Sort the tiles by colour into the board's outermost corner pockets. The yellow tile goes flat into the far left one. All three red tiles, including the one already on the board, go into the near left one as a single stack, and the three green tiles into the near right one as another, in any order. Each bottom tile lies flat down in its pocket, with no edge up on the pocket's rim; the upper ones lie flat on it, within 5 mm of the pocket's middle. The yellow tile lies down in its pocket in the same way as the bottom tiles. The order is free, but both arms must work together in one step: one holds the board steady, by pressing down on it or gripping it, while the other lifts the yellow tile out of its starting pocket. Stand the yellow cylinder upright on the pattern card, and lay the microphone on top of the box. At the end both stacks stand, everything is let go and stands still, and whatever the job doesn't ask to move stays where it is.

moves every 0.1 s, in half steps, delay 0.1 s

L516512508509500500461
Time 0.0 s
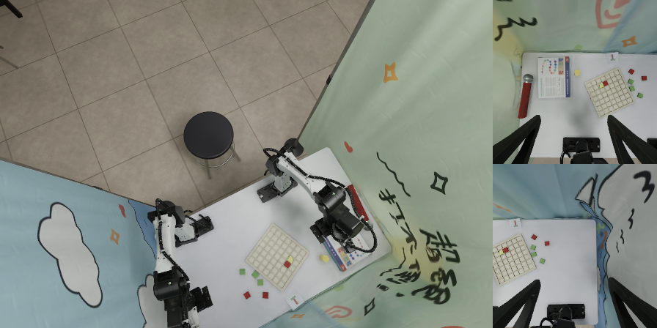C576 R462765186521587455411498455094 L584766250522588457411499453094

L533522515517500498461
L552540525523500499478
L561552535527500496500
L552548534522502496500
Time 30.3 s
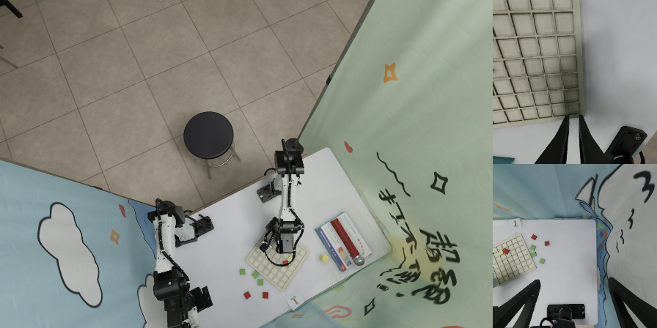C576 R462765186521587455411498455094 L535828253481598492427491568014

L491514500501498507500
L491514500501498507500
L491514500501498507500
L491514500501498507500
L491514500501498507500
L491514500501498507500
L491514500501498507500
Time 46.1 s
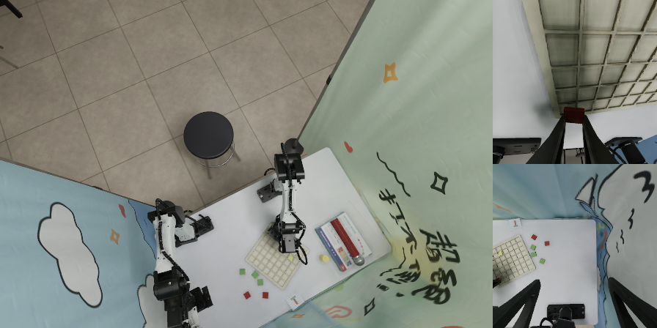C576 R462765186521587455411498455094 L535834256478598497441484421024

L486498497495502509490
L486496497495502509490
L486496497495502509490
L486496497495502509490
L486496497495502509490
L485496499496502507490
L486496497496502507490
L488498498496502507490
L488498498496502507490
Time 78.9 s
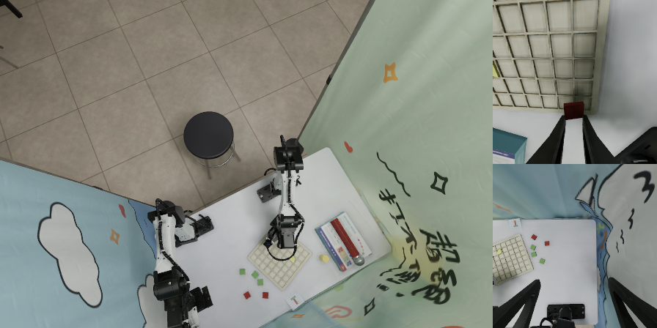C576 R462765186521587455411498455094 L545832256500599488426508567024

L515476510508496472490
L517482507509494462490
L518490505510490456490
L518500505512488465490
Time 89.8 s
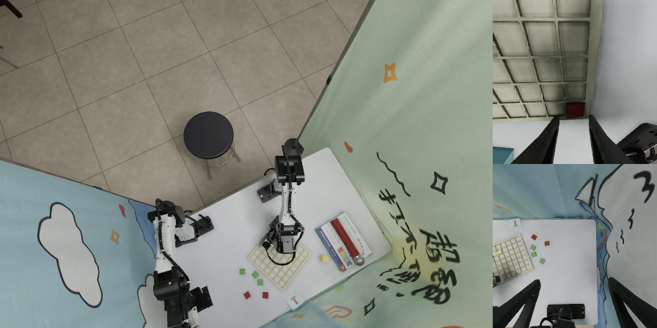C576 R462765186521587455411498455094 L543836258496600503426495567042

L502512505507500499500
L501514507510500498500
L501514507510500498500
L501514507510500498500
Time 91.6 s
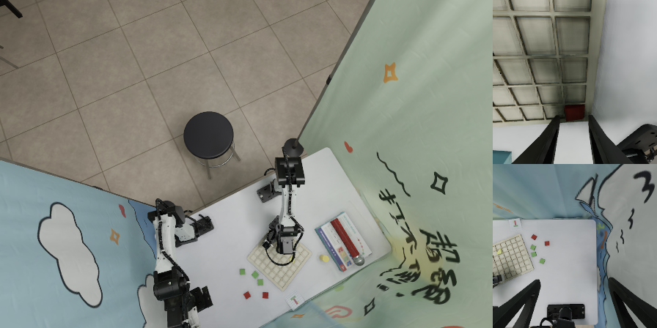C576 R462765186521587455411498455094 L543837258496600505426494567039

L493498510504500500495
L490498510
L489498512507500499500
L491498513507498499500
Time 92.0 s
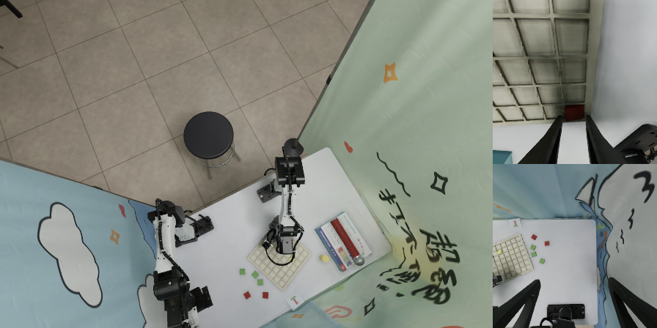C576 R462765186521587455411498455094 L542837258496600504426494567033

L493498512507498499500
L495498513507498499500
L495498513507498499500
L495498513507498499500
L495498513506498501500
L495498513507498499500
L495498513507498499500
L495498513507498499500
L495498513507498499500
L495498513506498501500
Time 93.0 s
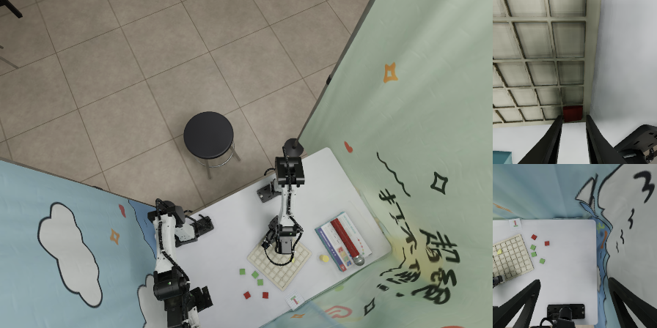C576 R462765186521587455411498455094 L542837258496600505426494567033

L496498512
L498498508
L499498506
L499498506
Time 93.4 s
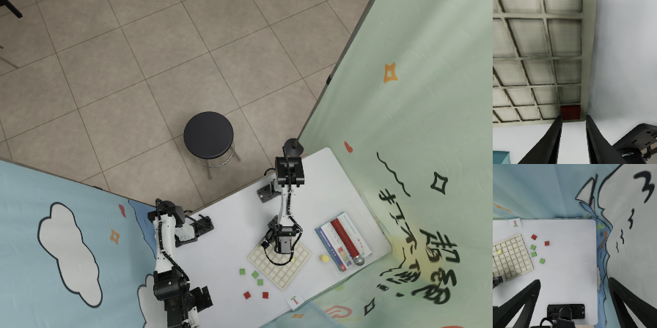C576 R462765186521587455411498455094 L541837259496600506426493567033

L499498506
L499498506
L499498506
L499498506
L498498504
L498498504
L498498504
L500498504
L500498504
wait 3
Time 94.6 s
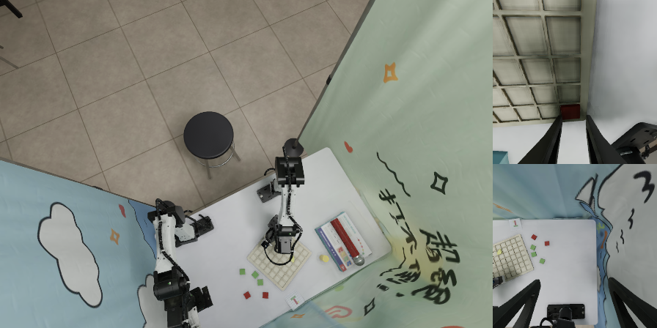C576 R462765186521587455411498455094 L541837260496600507426493567033

R515512510505504503460 L500498500500500500509
R529522522510508503460 L500500500500500500509
R543542534513512505460 L499490493494500499506
R543560539517516507460 L499482484485500499500
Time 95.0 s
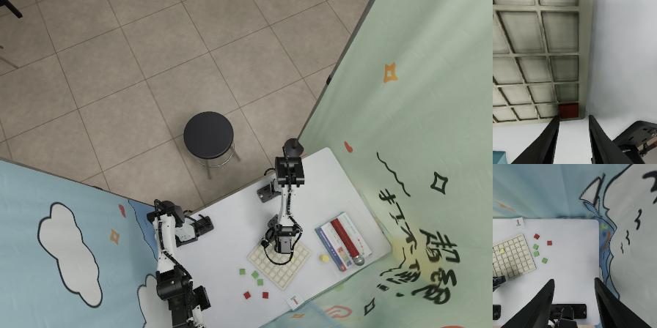C576 R466766188522588457412499453051 L541837261496600508426491567041

R530556534513520505460 L501478480482500500500
R530548529507522504473 L501478480482500500500
R532546526504522502490 L499482484485500499500
R540550528502522501500 L499482484485500499500
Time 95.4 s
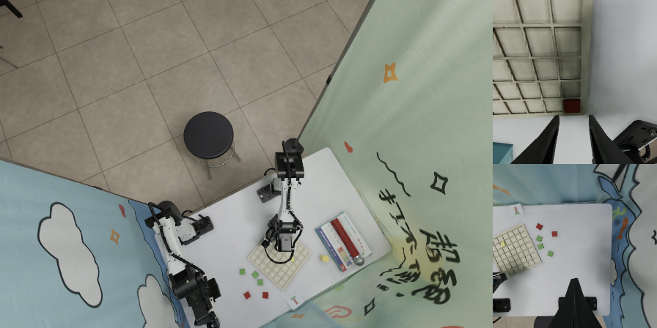C576 R474776195517593467410501456000 L541833259496600501426496567042

R542554527504522502500 L503482481488500498500
R543556525502524501500 L503482481492500498500
R542554522502524501500 L504482480
R542560522502524501500 L507478470494490499500
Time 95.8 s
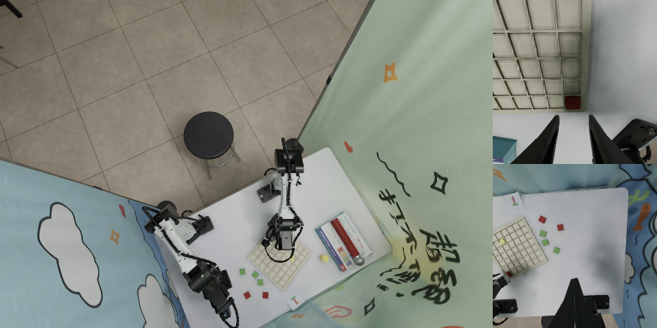C576 R482786202514595472409501460000 L541831259496600498426499567042

R543562521504522502500 L511478463494478499500
R545566522505522503500 L511480463496470498500
R548570521505522503500 L514484460498464499505
R547572523505522503500 L519488460499460497505
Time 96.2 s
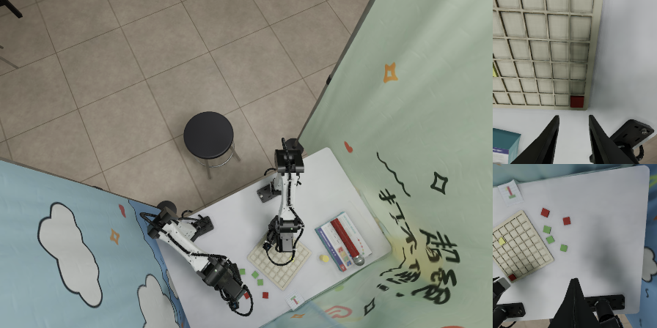C576 R489795208511596476406502465000 L541828256496600496421499561043

R547572523505522503500 L521488457499458497500
R547572523505522503500 L522490455499458497500
R549572524506520501500 L525490452499458497500
R546572524506520501500 L526492451497458496500
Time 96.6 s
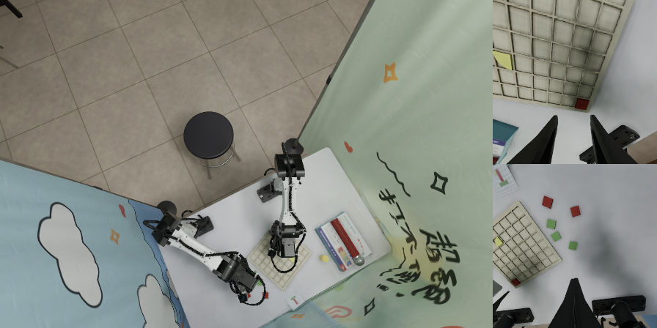C576 R497806214509598481405503470000 L543826251496600497411498545046

R547574527508520502500 L527494449497458496500
R548576530508518502500 L527496449497458496500
R548578534511518501500 L528496447497458496500
R545578535513518500500 L529498445497456496500
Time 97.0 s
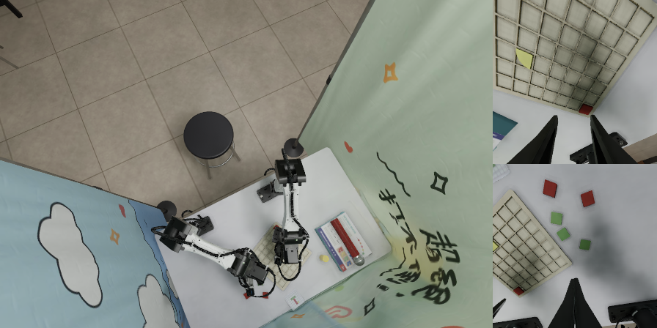C576 R505816218506598484403502476000 L545825246496600497404497527046

R546580538516518499500 L531500442498452495500
R536566530513516500500 L530502448498460495500
R524566527509512500500 L533504445498456495500
R514564521506510501500 L535506442498450495500
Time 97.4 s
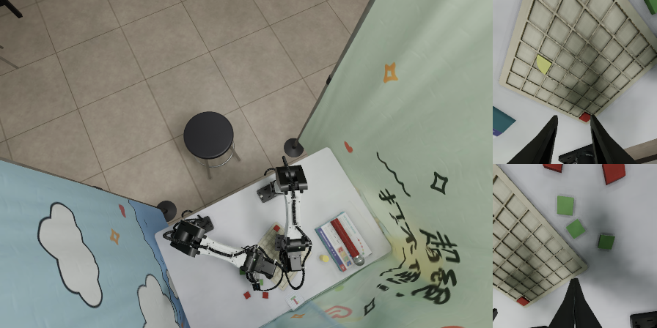C576 R512827222506599489402504482000 L547824240496600497400497508046

R505552516504506502500 L539510435498444495500
R501536512503504504500 L539514435498440495500
R498520508 L537518438498440495500
R494516506 L536520440497438494500
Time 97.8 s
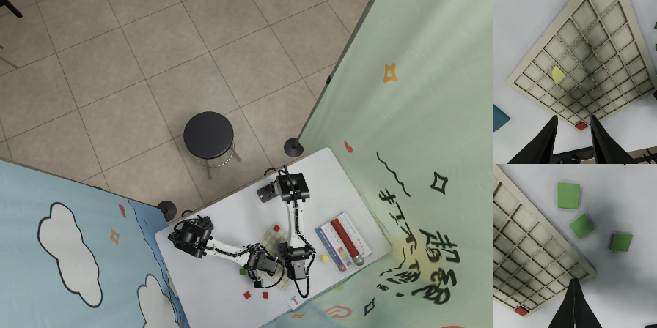C576 R514832224507599490401505484000 L550825233496600498402496483046

R491516509503504506500 L534524444497438494500
R489516508503504506500 L533526447495442493500
R488516510503502506500 L532524453493454492500
R488516510503502506500 L530524457490458493500
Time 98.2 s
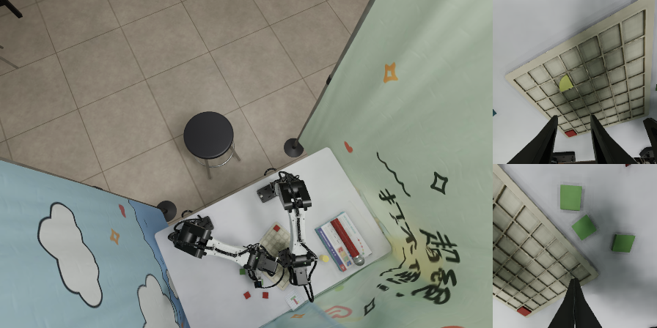C576 R515832223508599489401506485000 L551828230496600501410497457046

R488516510503502506500 L529522459490460493500
R486516509502502508500 L528526460490460493500
R486516509502502508500 L524524463493470492500
R486516509502502508500 L522526467493466492500
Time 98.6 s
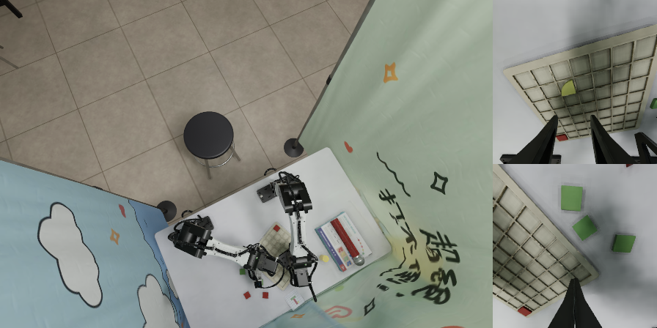C576 R515832223508599489401507485000 L552830228496600500419497442046

R486516509502502508500 L523528469493462492500
R486516509502502508500 L522526471493462492500
R486514509503502506500 L523526474493472492500
R490512506 L521524477495482493500
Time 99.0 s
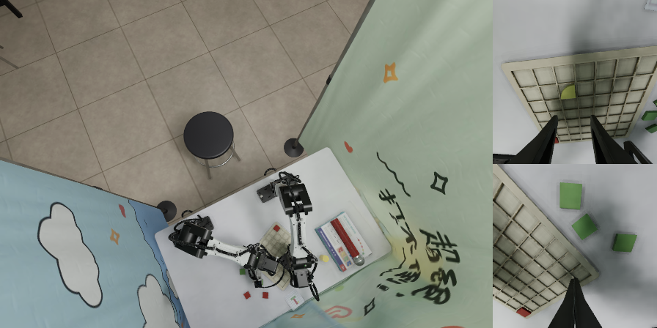C576 R515833224507599490401506485000 L552831227496600499429496430046

R494506503 L521524482496490491500
R496504503 L520524483496494491500
R496502503 L520524483496496491500
R496502503 L521524486498496492500
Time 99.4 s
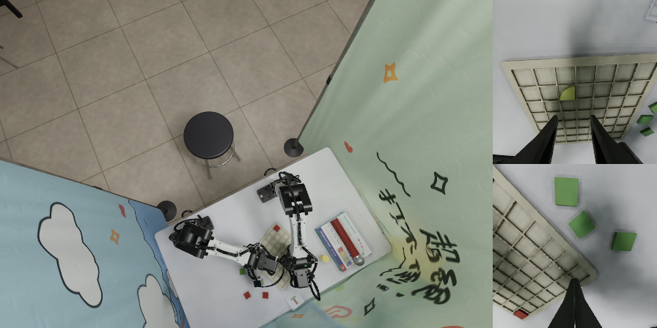C576 R514834224506599490401505486000 L552831226496600498432496427046

R496502503 L521524486498496492500
R497502501 L520524488498496492500
R497502501 L520524488498496492500
L520524488498498492500
R497502501 L520522488498498492500
L520522488498498492500
L520522488498498492500
L520522488498498492500
L520524488498498492500
L519520490499498493500
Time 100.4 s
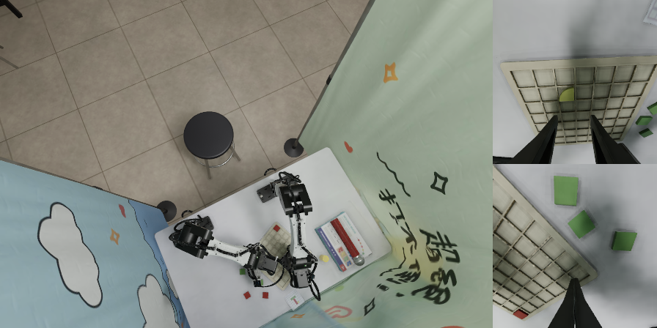C576 R514834224506599490401505486000 L552831225497600497432495426046

L516514491499498493500
L514508491499498493500
L513508493498498495500
L513506493498498495500
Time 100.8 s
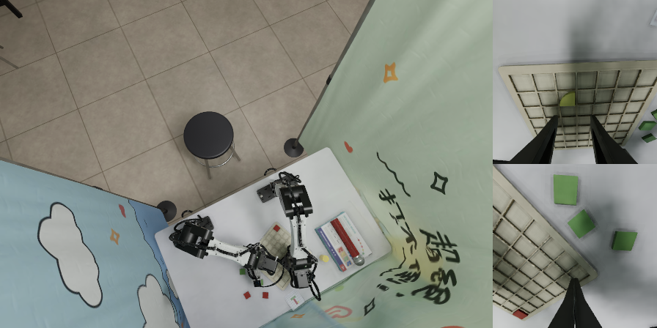C576 R514834224506599491401505486000 L553833225498600497433496426046

L513506493498500495500
L513506493498500495500
L513506493498500495500
L513506493498500495500
L512506495
R497506501501500503500 L512506495
R495512502502500505500 L509506496
R495516502502500505500 L508506498
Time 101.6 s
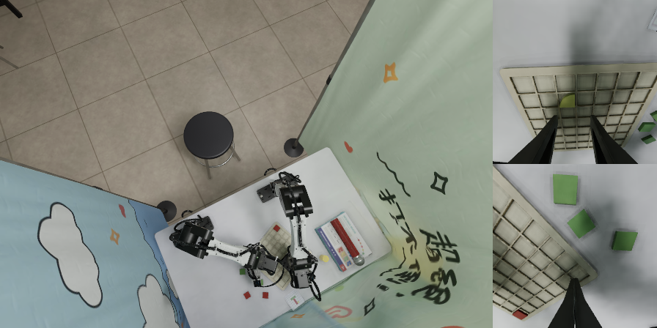C576 R514834224505599491401504486000 L554833224498600496433496426046

R495516502502500505500 L508506498
R495514502502500505500 L508506498
R497512501 L508506498
R497512501502500505500 L508506498
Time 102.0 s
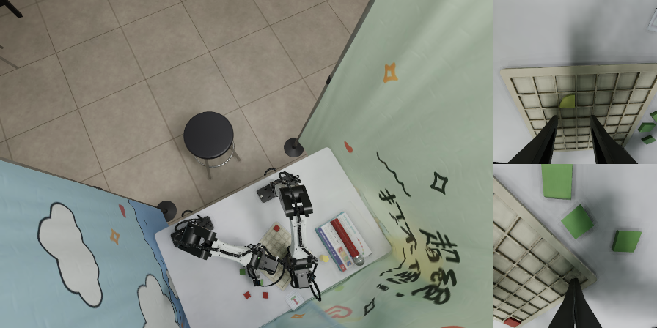C576 R512837225502600492401501486000 L554833224498600496433496426046

R496514500 L508506498
R497512501502500505500 L505506498
R500500500500500500500 L503504499
hold
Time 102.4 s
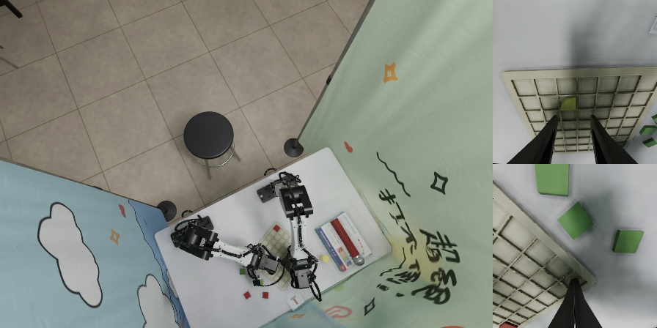C576 R512838225501600493401499486000 L554834224500600496433497426046

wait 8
L506502501
L510504503500498500500
L516504504
L513504505
